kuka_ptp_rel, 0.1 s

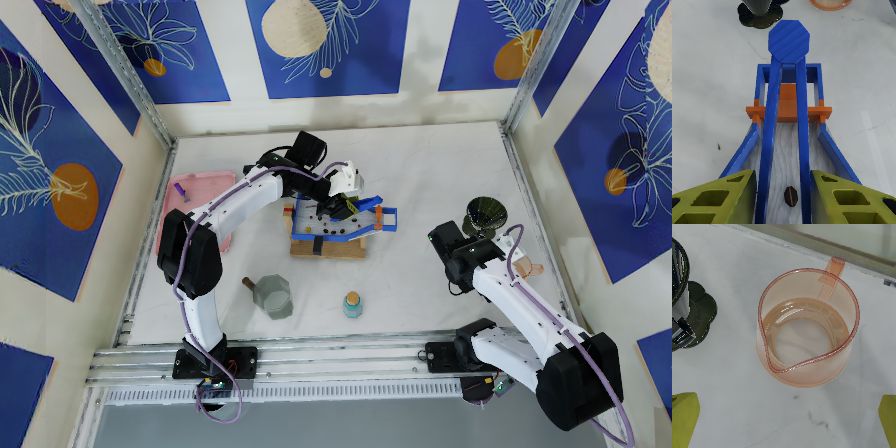R joints 21 55 36 -63 46 84, 180 -367 117, 34 -63 -70, -90 -43 -4, 92. L joints -34 109 94 -43 42 51, 323 -48 187, -5 -76 -64, -100 9 -3, 25. Camera -177 -33 935, 52 4 -86, -1 -100 -5

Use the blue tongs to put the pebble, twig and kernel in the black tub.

R: PTP_REL {A1 0.07, A2 -0.13, A3 -0.11, A4 0.04, A5 0.19, A6 -0.06}
R: GRIP(92.8)
L: GRIP(23.8)
